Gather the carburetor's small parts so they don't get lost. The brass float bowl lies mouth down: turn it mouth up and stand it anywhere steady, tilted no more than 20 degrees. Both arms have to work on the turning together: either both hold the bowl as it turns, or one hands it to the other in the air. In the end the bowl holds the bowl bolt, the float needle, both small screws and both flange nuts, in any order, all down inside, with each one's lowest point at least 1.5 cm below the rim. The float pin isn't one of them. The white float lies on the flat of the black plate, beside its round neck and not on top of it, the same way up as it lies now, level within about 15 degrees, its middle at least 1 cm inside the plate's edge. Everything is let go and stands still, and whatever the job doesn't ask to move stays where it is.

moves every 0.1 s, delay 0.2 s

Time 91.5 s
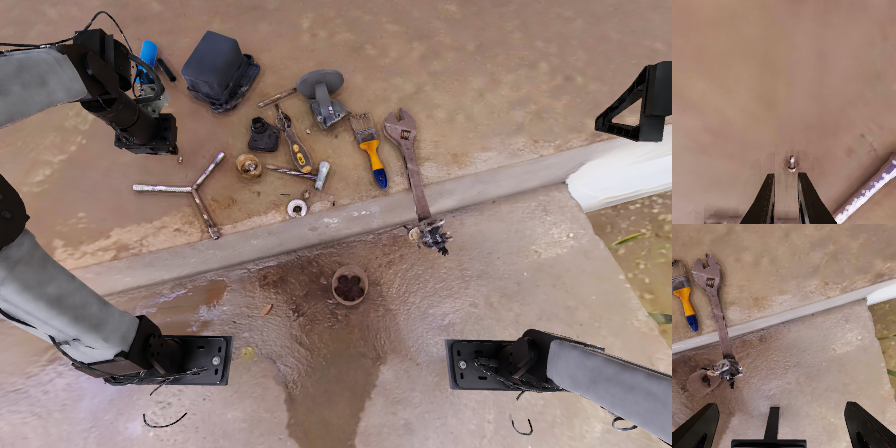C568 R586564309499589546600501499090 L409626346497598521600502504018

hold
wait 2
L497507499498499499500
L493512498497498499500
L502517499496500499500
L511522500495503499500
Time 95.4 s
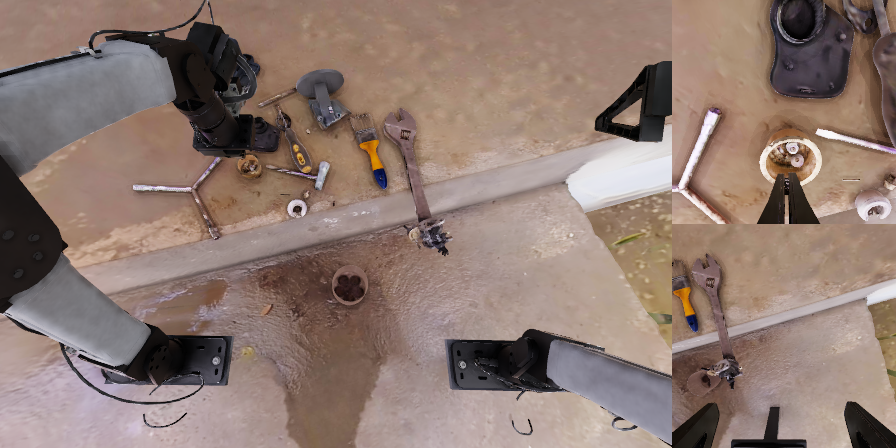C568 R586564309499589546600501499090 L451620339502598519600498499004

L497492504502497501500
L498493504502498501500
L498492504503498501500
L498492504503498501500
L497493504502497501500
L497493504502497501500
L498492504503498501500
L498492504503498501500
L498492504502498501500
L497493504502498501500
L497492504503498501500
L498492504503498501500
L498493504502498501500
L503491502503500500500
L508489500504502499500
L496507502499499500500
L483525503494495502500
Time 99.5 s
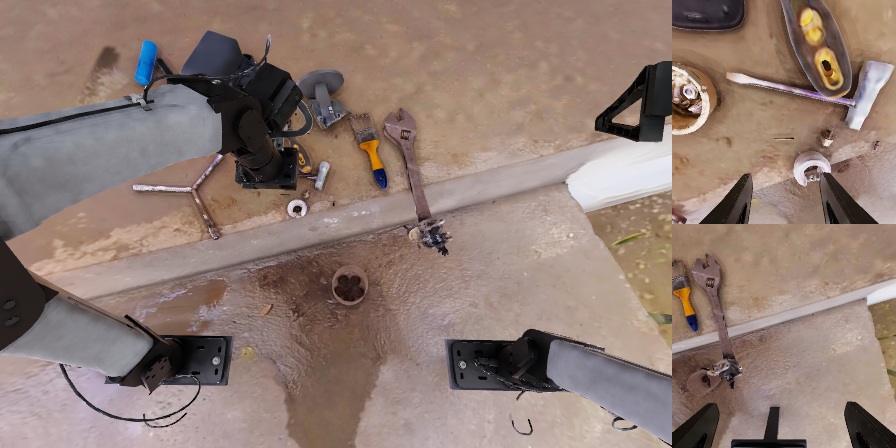C568 R586564309499589546600501499090 L475622320506597522600496493053

L498529487499492506500
L496514498500494504500
L497500505502496501500
L497493505503497500500
L497493505503497500500
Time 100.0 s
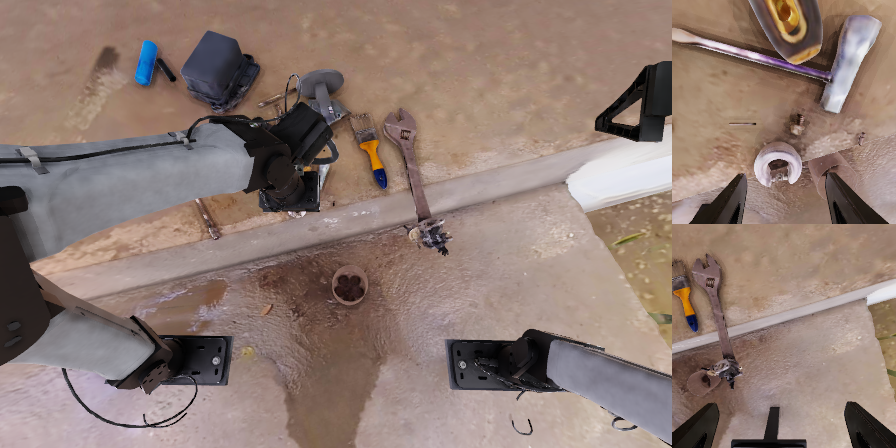C568 R586564309499589546600501499090 L479628316505597523600495498057

L498493504503497500500
L498493504503498500500
L498493504503498500500
L498493504503498500500
L498493504503498500500
L498493504503498500500
L499493504503498500500
L499493504503498500500
L499493503503498500500
L499493503503499500500
L499493503
L499494503
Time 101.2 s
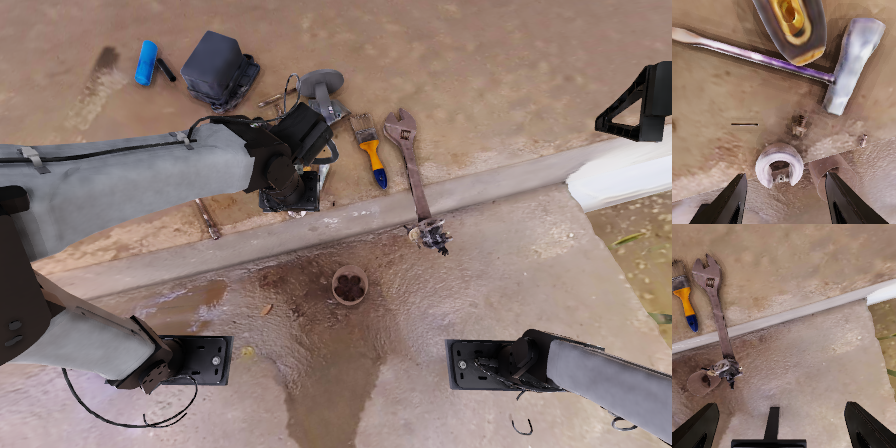C568 R586564309499589546600501499090 L479628317504597524600496499057

L500494503
L500494502
L500494502
L499494503
L499494503
L499494502
L500494502
L500494502
L499494502
L500491503503499499500
L501488504504499498500
L499503502500499501500
L497519500496499504500
L496526498495499506500
L495529496494499506500
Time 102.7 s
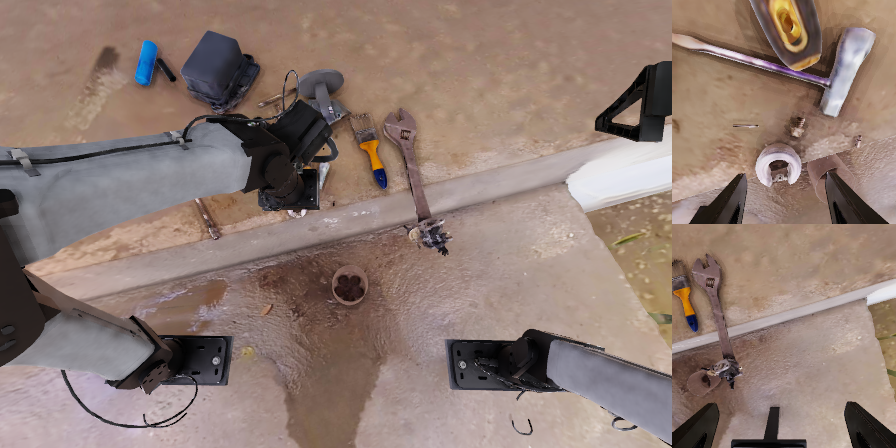C568 R586564309499589546600501499090 L479628317505597525600495499057

L495523496495499505500
L494519496495499505500
L495516496496500504500
L496512497497500504500
L497509498498500503495
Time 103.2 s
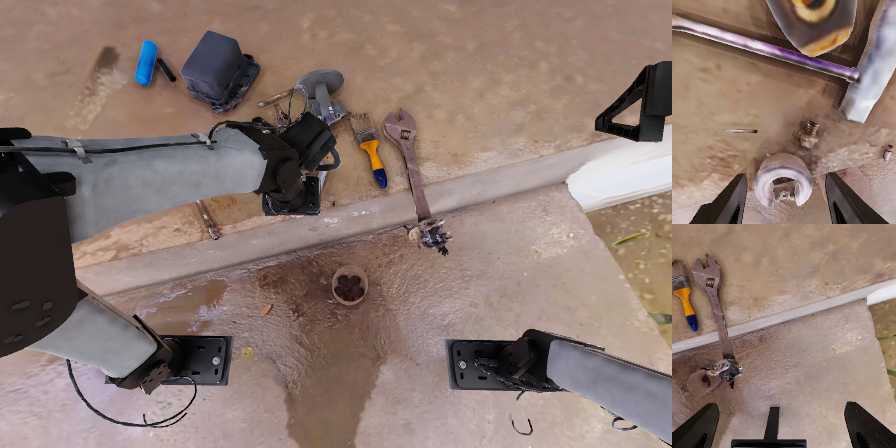C568 R586564309499589546600501499090 L478634316500598520600500500057

L497508498498500503495
L496508498498500503492
L497508498498500503492
L497508498498500503492
L497508498498500503492
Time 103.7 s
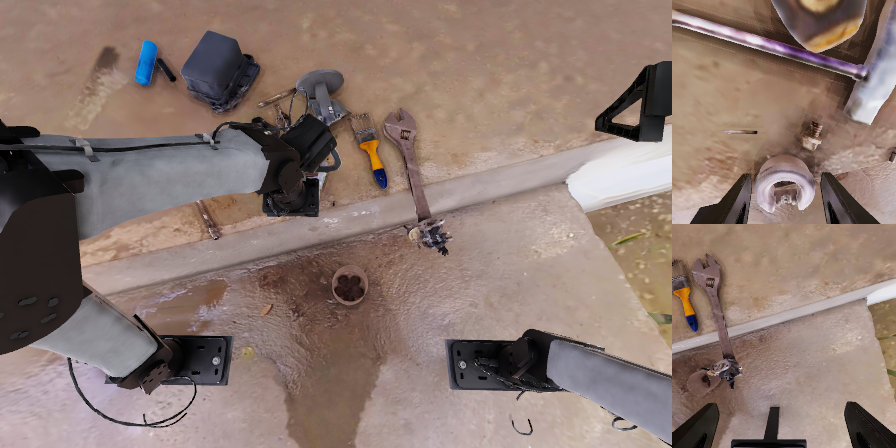C568 R586564309499589546600501499090 L478635316500598519600500500047

L496508498498499503492
L496508498498499503492
L496508499498499503492
L497507499498499502495
L497507499498500502495
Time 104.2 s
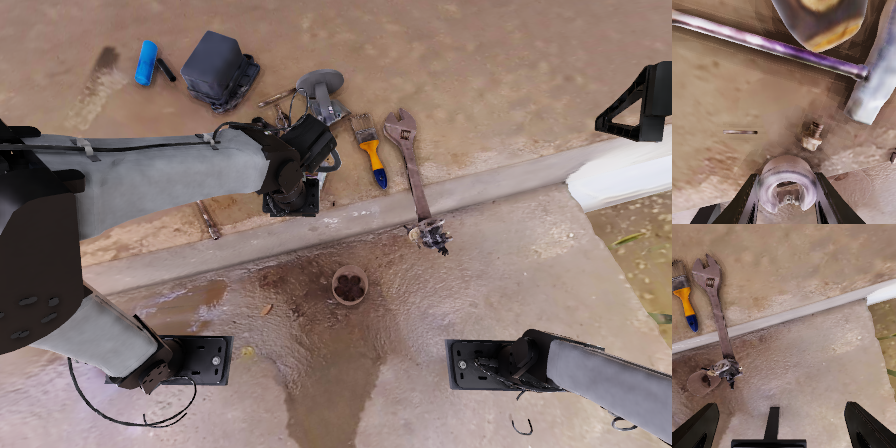C568 R586564309499589546600501499090 L478635316500598519600500500039

L497508498498500503506
L497508498498500503500
L503486503502500499500
L508465508505500496500
L504451513505499496500
L499442519506498495500
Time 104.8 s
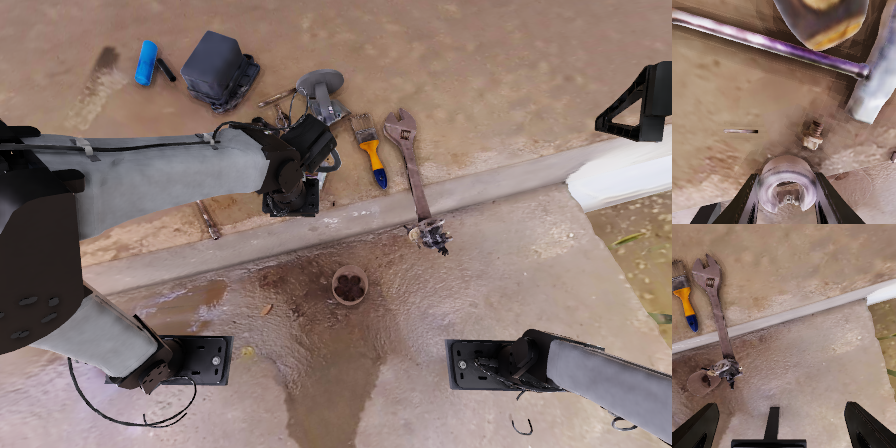C568 R586564309499589546600501499090 L478634316499598518600501500039

L491460533504494495500
L482483545500490496500
L475498557499488496500
L472508561498487497500
L473508558499487496500
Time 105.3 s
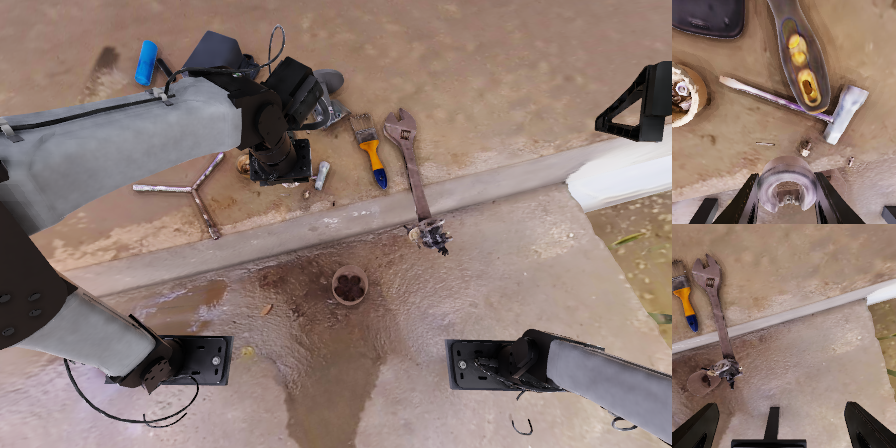C568 R586564309499589546600501499090 L475619328502597524599496510039

L476504556500486495500
L482502546500489495500
L485503539500491495500
L491504526499493496500
L494504518499495497500
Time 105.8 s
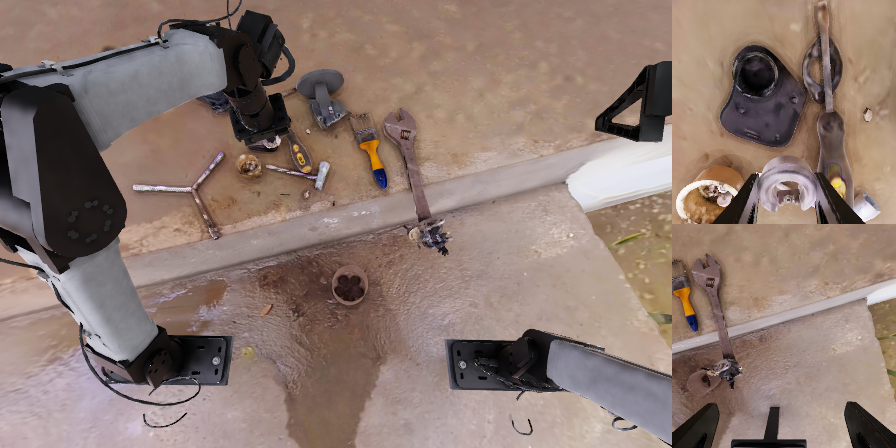C568 R586564309499589546600501499090 L462621354500597526595492531039

L498503505499498499500
L501502497498501500500
L501503495
L501503495
L501503496
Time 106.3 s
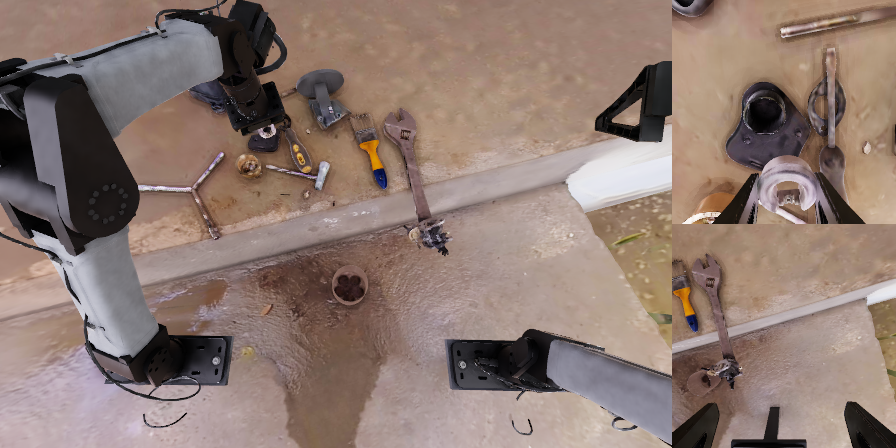C568 R586564309499589546600501499090 L461622358500596526594491534039

L501503496
L501503496
L501503496
L501503496
L501502496
L501502497
L501502498
L501502498
L500502498
L500502498
L500502498
L501502498
L500502498
L500502499
L500502499
L500502498
L500504498
L500506498
L500510497498501501500
L500514497496501502500
L499519496495500502500
L498523496495500502500
L499522497495500502500
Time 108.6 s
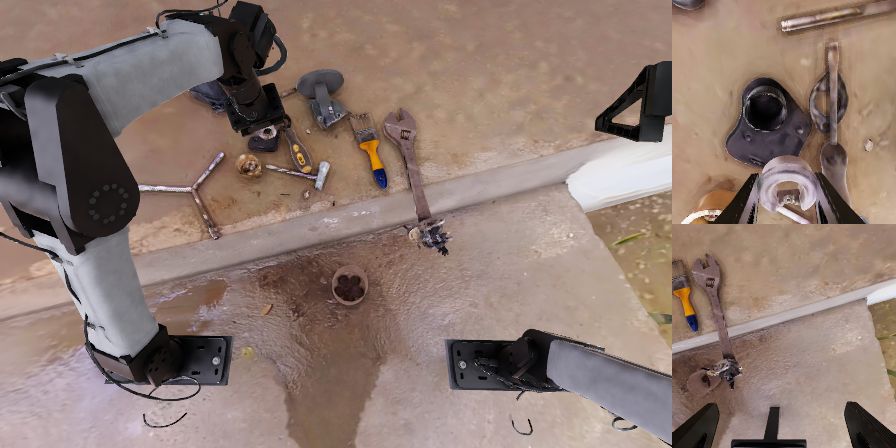C568 R586564309499589546600501499090 L461623357500597525594491534039

L498521497495500502500
L498524496495500502500
L498525496494500502500
L499519496496500502500
L499514497497500501500
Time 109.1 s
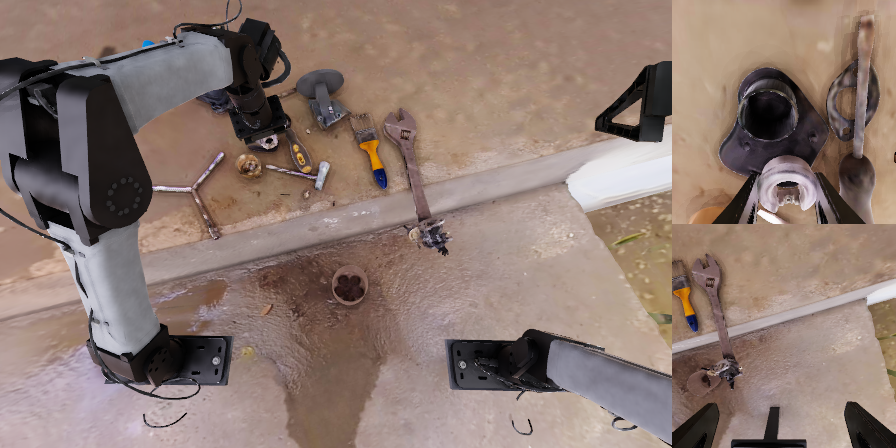C568 R586564309499589546600501499090 L460630356498598519594495534039

L498503500499500501514
L498493502502500500513
L499493502502500500508
L500494502
L501474506505501499500
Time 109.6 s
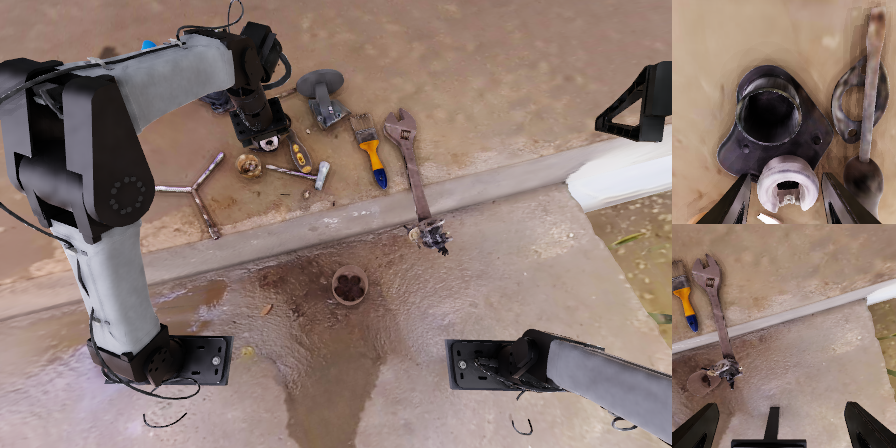C568 R586564309499589546600501499090 L460630356498598518594495534052

L502453510508501497500
L515441503508505496500
L529434495509510495500
L542460470505516496495
L554489448501521498495
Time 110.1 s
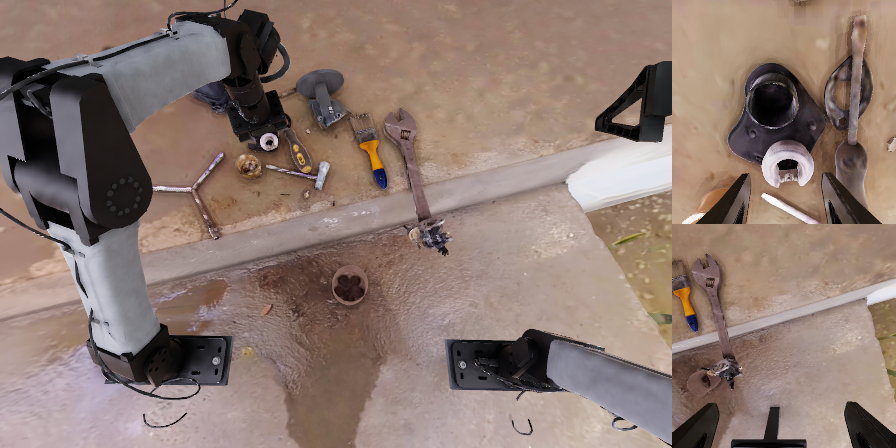C568 R586564309499589546600501499090 L461621355499598518594495533052

L559506435498524499492
L560511434497525499492
L557505442500524498492
L554498447502523497492
L540515457500515499492
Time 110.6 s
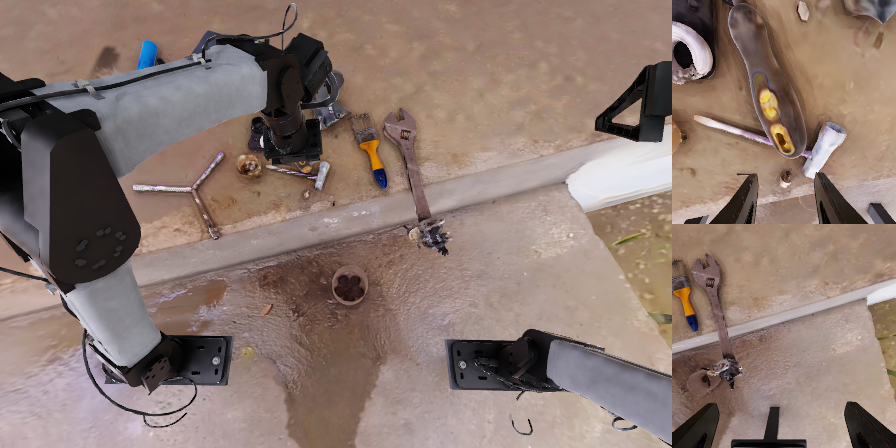C568 R586564309499589546600501499090 L485622331505599515600494502039

L527536466497509501492
L510538479497503503492
L501535489498499504492
L499515500501498502492
L501496508504498499493
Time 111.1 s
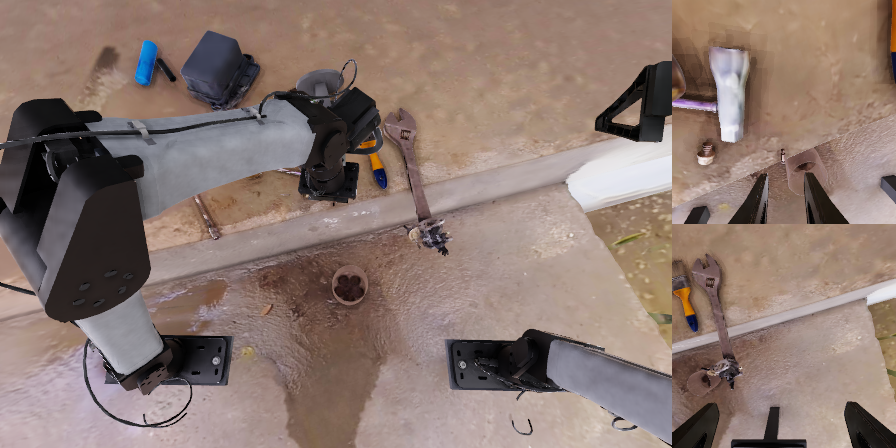C568 R586564309499589546600501499090 L497631319508599514599494486024

L501493508504499499500
L501493508504499499500
L502493507504499499500
L502493507504499499500
L502493507504499499500
L502493507504499499500
L502493507504499499500
L501494506503499500500
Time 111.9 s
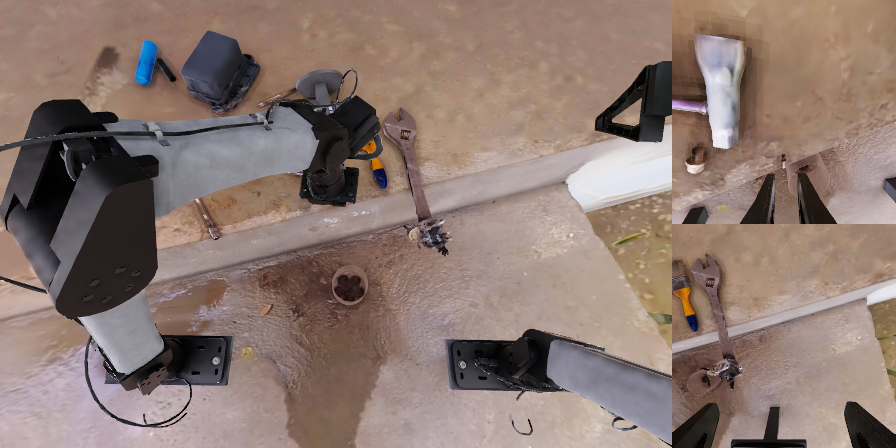C568 R586564309499589546600501499090 L498632319508599514599494487018

L501494505
L502494504
L502494504
L502495503
L502495503
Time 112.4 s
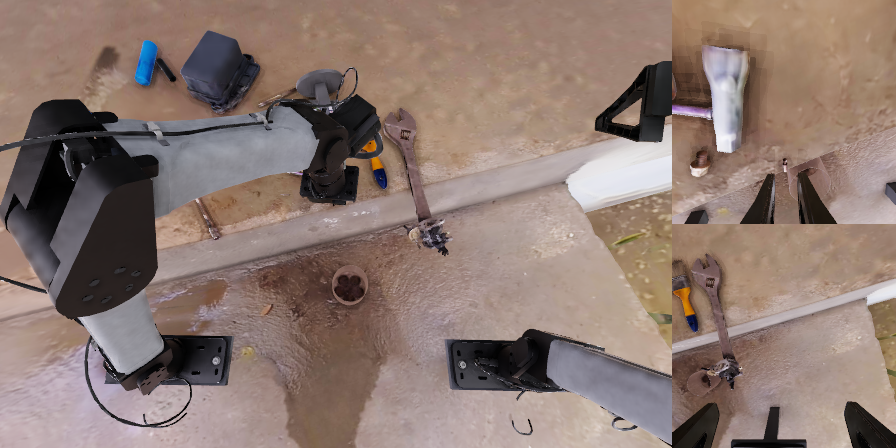C568 R586564309499589546600501499090 L497631320508598516599495487018

L502495503
L502495503
L502495503
L502496502
L501497501
L500498500
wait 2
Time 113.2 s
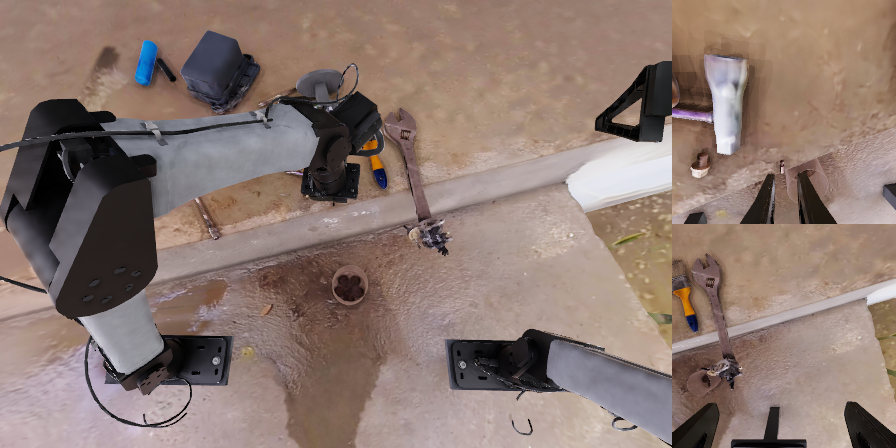C568 R586564309499589546600501499090 L498630321508598517599494487018

hold
L495505501499499501500
L492512503498498502500
L497517496497500503500
L502521489496503504500
L502526488495503505500
L499530488494502506500
L495532491493501506500
L491532495494500506500
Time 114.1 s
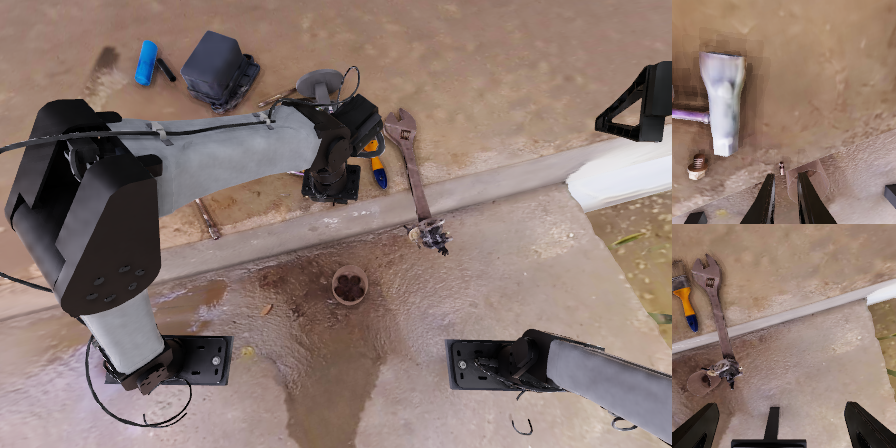C568 R586564309499589546600501499090 L498633320507599515599495487018

L492526496495500505495
L494520495496500504495
L495519495496500503494
L495519495496500503495
L495519495496500503495
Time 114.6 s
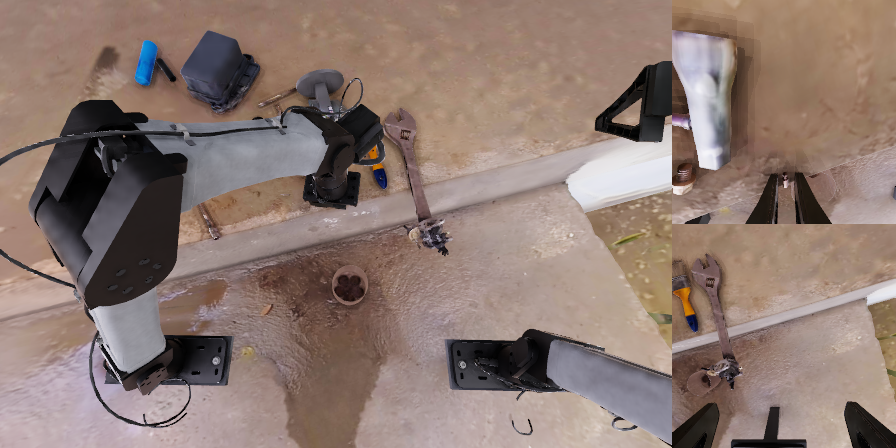C568 R586564309499589546600501499090 L498636320504599513599498487012

L495519495496500503495
L495519495496500503495
L495519495496500503500
L496518495496500503500
L496518495496500503500
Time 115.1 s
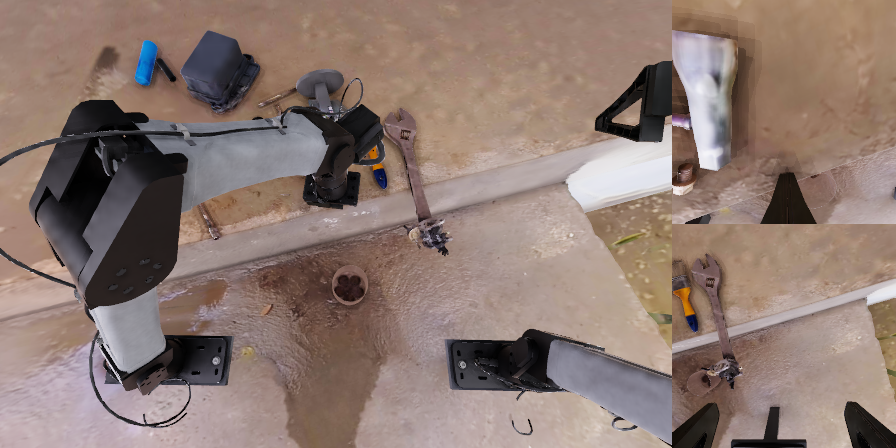C568 R586564309499589546600501499090 L497636320504599513599498487002

L496518495496500503507
L496518495496500503500
L495518495496500503500
L501489501500500499500
L507461507504500495500
L503444510504500495500
L500431513506500494500
L472443513504501497500
L448461512503503500500
L431478517502506500500
L425492519502508500500
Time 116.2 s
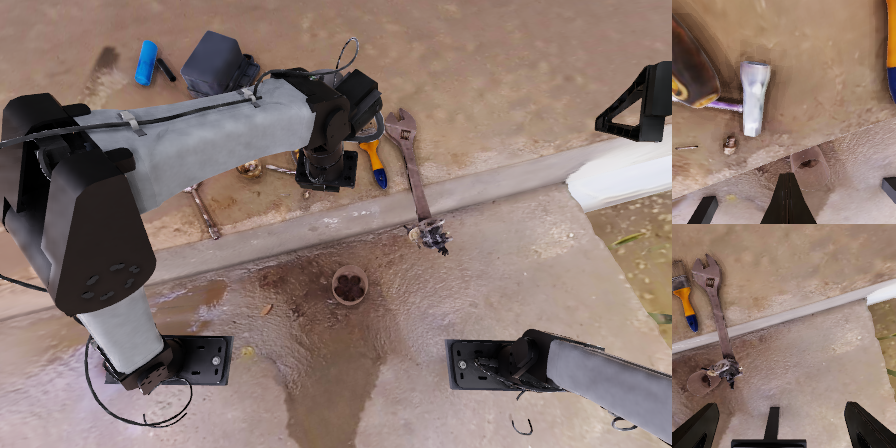C568 R586564309499589546600501499090 L493622323504599515599497489002

L428497520503510499500
L434496520504512499500
L446494514503513499500
L456493512504513499500
L471493506503512499500
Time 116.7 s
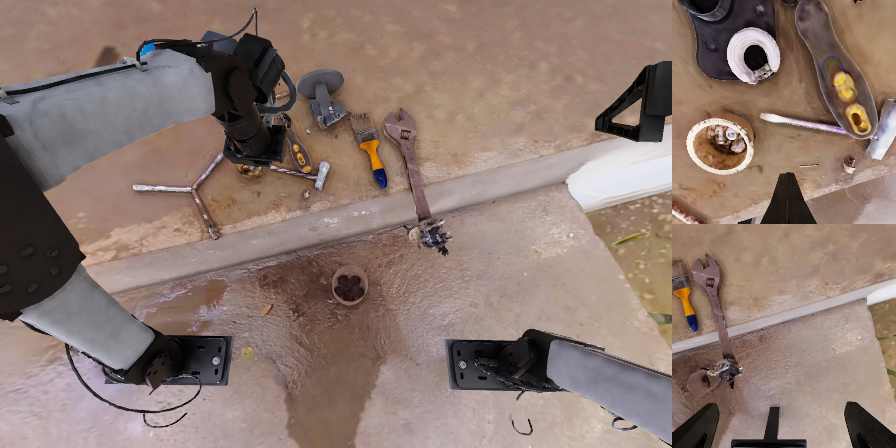C568 R586564309499589546600501499090 L459620336502598518599500489002

L481493502502510498500
L494494501502508499500
L503495503502506499500
L505495501502504499500
L505494501502503499500
